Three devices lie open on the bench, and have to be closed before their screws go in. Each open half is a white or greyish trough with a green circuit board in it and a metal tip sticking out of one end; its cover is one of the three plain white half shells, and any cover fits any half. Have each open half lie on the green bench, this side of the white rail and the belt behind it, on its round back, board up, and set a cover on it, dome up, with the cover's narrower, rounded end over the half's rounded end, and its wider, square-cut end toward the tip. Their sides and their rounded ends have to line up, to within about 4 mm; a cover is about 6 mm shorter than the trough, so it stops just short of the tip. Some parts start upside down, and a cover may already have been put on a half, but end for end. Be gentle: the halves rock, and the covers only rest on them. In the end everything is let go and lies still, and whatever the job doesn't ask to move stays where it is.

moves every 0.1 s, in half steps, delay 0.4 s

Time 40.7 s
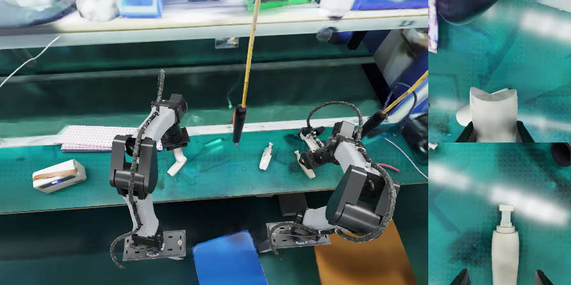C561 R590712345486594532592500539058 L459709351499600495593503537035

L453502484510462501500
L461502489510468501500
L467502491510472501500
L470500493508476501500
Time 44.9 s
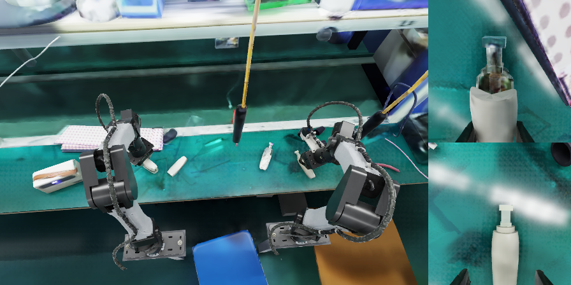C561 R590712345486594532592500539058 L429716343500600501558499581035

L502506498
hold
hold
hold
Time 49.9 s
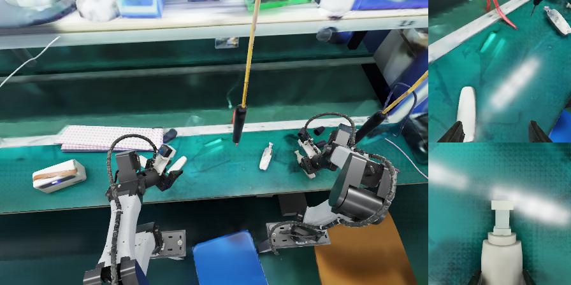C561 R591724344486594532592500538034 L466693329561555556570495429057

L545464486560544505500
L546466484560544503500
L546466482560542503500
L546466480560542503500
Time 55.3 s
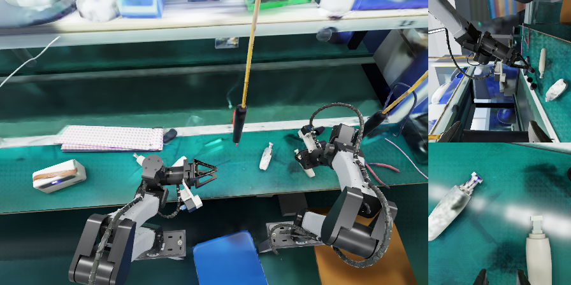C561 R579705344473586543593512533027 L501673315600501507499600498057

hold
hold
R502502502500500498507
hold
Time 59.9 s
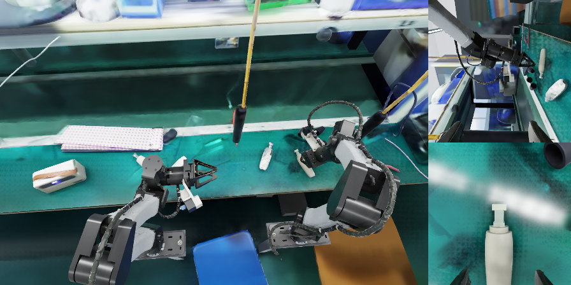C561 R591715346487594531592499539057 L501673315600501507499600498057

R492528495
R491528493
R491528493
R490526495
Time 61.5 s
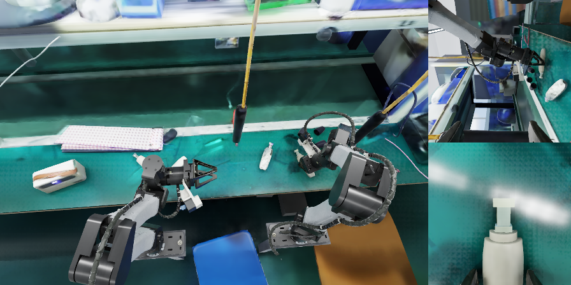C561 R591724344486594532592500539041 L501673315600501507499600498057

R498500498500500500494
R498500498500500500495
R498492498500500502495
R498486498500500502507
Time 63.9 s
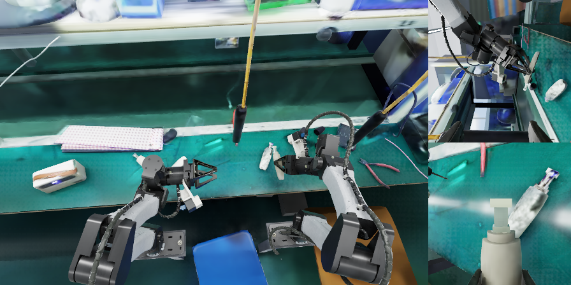C561 R554700334442570542581555521034 L501673315600501507499600498057

R416432495495502556500
R418430497493502556500
R418426499493500556500
R418424501493500556500
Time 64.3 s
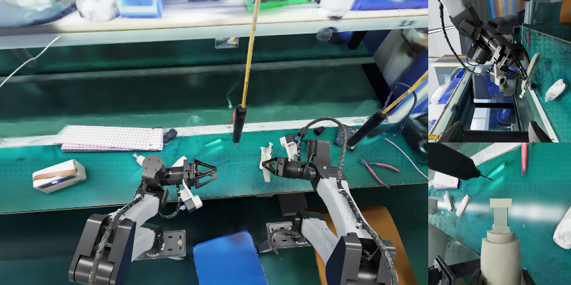C561 R540694331426555539564575516034 L501673315600501507499600498057

R419420503493498556500
R421414505495498554500
R429412508498500550500
R443418511500502542500
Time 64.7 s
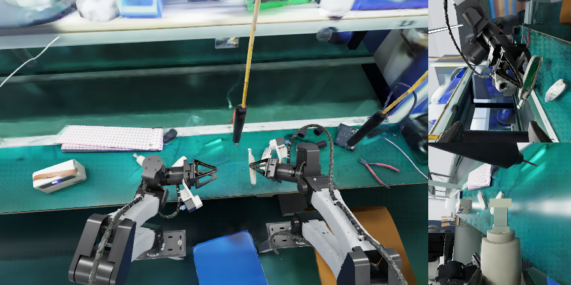C561 R527690327414538534543590509034 L501673315600501507499600498057

R456424516503506536500
R464428519505506533500
R469434515508506529500
R475442514510506525500
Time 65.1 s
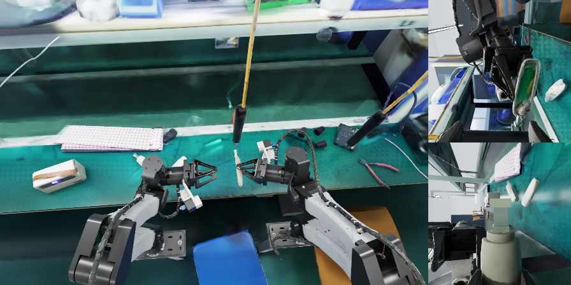C561 R515685323406522525523597500034 L501673315600501507499600498057

R479446512510506523500
R485450513512506519500
R485452511510506519500
R485454511511506517500
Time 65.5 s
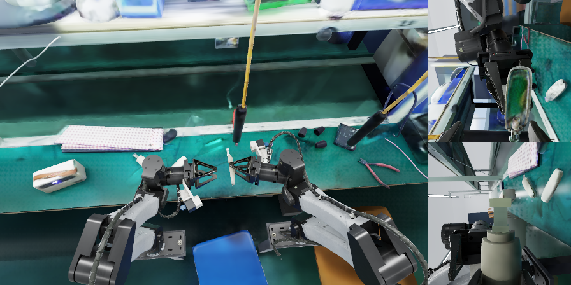C561 R510681323404513523513599495034 L501673315600501507499600498058

R483456509509506517500
R487460511511506515500
R493460511511506513500
R497464514513508511500
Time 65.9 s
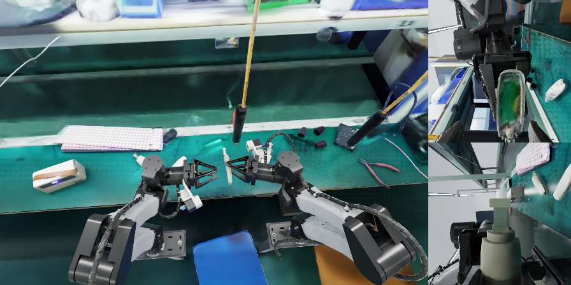C561 R507678323403508522507600494034 L501673315600501507499600498058

R499466512513508511500
R499468512513508509500
R499470510511508509500
R499474508511506507500
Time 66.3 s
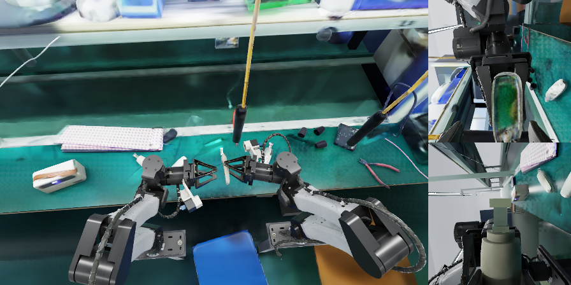C561 R506677323403506521504600492034 L501673315600501507499600498058

R499480506510504505500
R502486504506502503500
R500490502
R500494500
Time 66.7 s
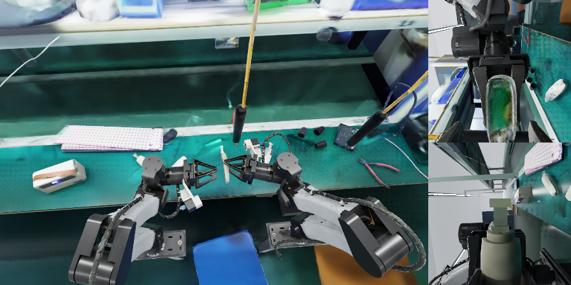C561 R505675324403503524502600495034 L501673315600501507499600498058

hold
hold
hold
L510500501
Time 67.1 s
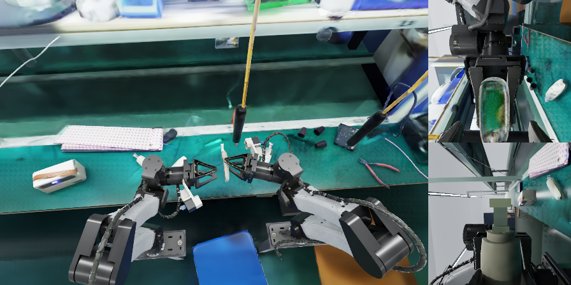C561 R506674324403501525500600498034 L501673315600501507499600498058

L522500502
L528500504
L527500510
L523496514
L521490514506496501500
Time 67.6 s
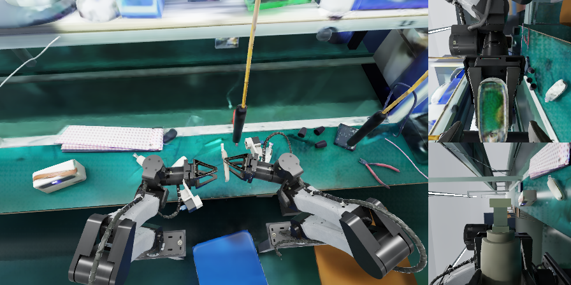C561 R506674324403501525500600498034 L502673315600501506499600497058

L517484515508496499500
L517484515508496499500
L517488513506498499500
L515488511506498499500
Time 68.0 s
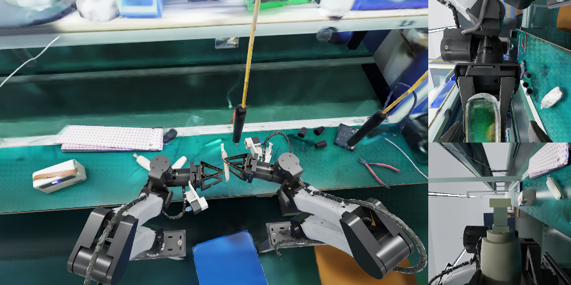C561 R505674324403501525501600497034 L506675314600502506498600494058

L509486513506498499495
L505484510508498499495
L503486510508498499491
L503486508506498499491
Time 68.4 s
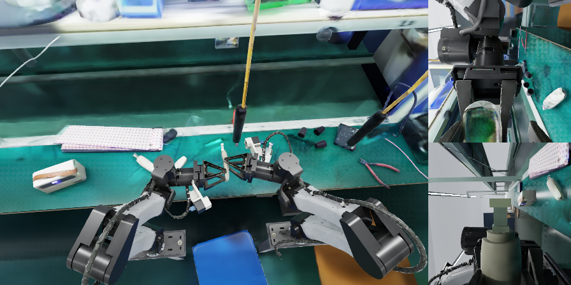C561 R505674324403501525501600498034 L509675315600503506497600494058

R500496500 L503488506506500499491
R500494500 L503490506504500498491
R500494500 L502494504502500498491
R500496500 L502496502502500498491
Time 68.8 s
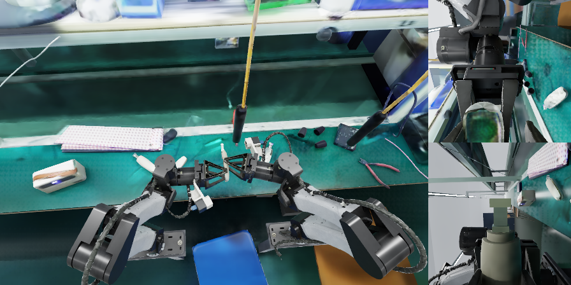C561 R506674324403502525501600497034 L509674315600503507498600496047

R500496500 L500500500500500500491
R500496500 L500504500498500500491
R500496500 L500504500496500502491
R498496500 L500504500496500502495
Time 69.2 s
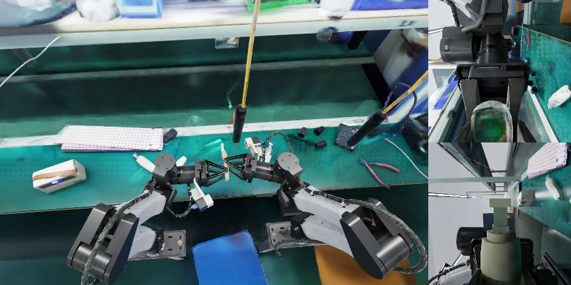C561 R506674324403502525501600497034 L509673316600502507499600499035

R498496500 L500504500496500502495
R500496500 L500504500496500502495
R500496500 L500504500496500500506
R500496500 L500504500
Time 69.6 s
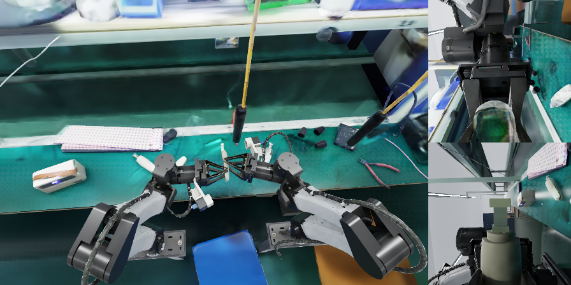C561 R506674324403502525501600497034 L509673316600501507499600500032

R498496500 L500504500
R500496500 L500504498
R500496500 L500504498
L500504498
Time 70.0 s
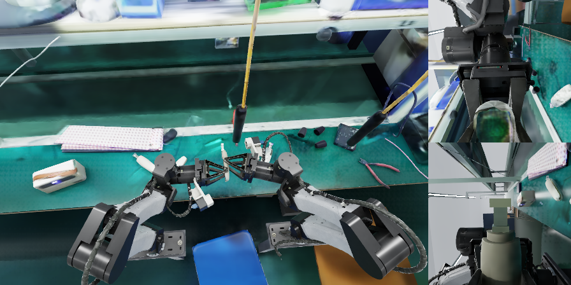C561 R506674325403502525501600497034 L509673316600501507499600499032

R500496500 L500504498
R498496500 L500504498
R498496500 L498504498
R498496500 L498504498
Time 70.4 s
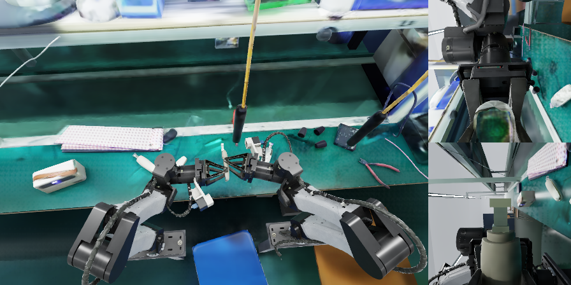C561 R506674325403502526501600497034 L509673316600501507499600499032

R498496500 L500504498
R498496498 L500504498
R500496500 L500504498
R500496500 L500504498
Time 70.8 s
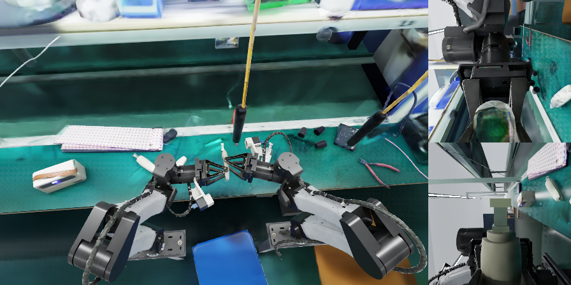C561 R506674325403502526501600497034 L510673316600501507499600499032

R500496500 L500504498
R500496500 L500504498
R500496500 L500504498
L500504498
L500504498
L500504498
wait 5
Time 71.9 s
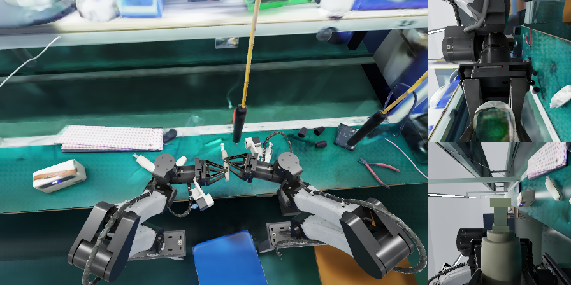C561 R506674325403502525501600497034 L509673316600501508499600499032

R500496500502500502514
hold
R500500500500500500519
R500506500496500500510
R508508499496502498506 L494498499
R518510498 L488496499
R528516504495506492500 L476498500500498502500
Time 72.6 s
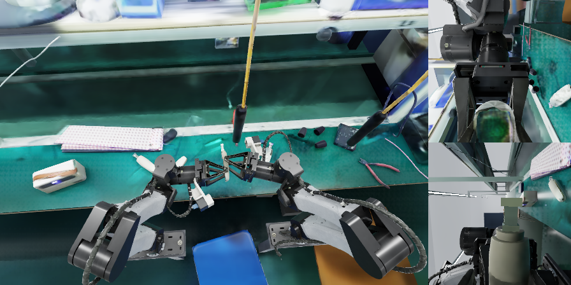C561 R506673325403500525500600499052 L509673316600501508499600498032

R535522511495510488500 L468502501496494504500
R533542531494522475500 L465512509485482509500
R524570546487528463500 L471514510483476513500
R519602554478532450500 L479506516483470515500
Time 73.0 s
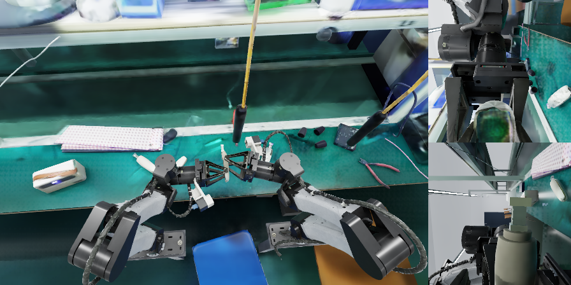C561 R506672324403499524499600500058 L509673316600501507499600498032

R523622556475536442500 L478512526481464516500
R532630549473536436500 L479518532476460518500
R539636541474534432500 L479518536474460518500
R546636526474530428500 L481512535476460518500
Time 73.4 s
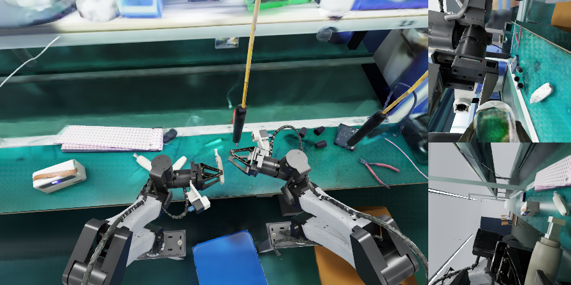C561 R509667330406501533505599511058 L505677315598509515493598483032

R551638514474526426500 L481504538476458518500
R558638503475522422500 L482494541479458516500
R563634495475520422500 L480488542481458516500
R569628486475516420500 L480488542481458516500
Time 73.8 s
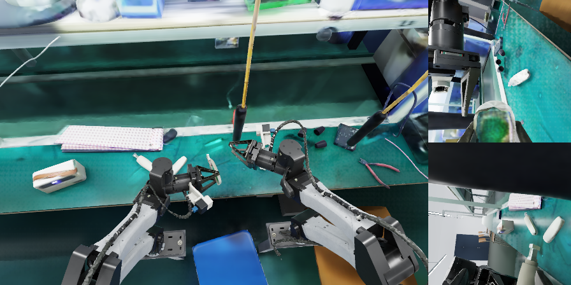C561 R512673339415520548527596509058 L502685317593525528487591462032

R576624476473512419500 L480488542481456514500
R581620469471508419500 L480486542483456515500
R584618461471506419500 L480484544483456513500
R586612451469502417500 L482480547483456513500
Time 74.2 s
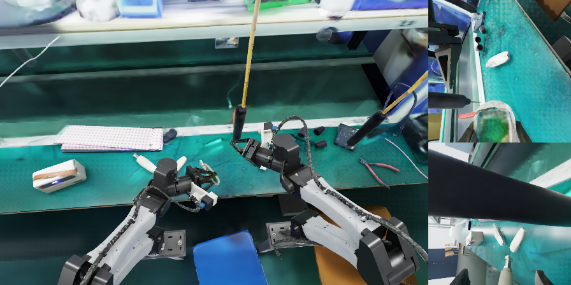C561 R517680343428540557552585506058 L499692319582543537484580442032

R591606446469500417500 L482478549485456513500
R597596442469498417500 L484480549485456513500
R602590436469496417500 L484480547485456511500
R604584431467494417500 L486480547485456511500
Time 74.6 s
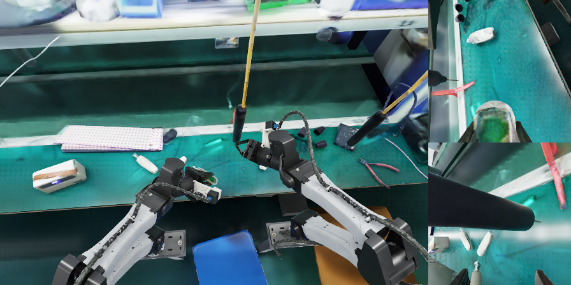C561 R523686343444559559574567503058 L496696320569559542487567427032

R605578427467492417500 L488476549485458509500
R605570425465492419500 L490476549485458509500
R607564423465490421500 L490478547485458509500
R597558426466492431500 L492480545485458509500
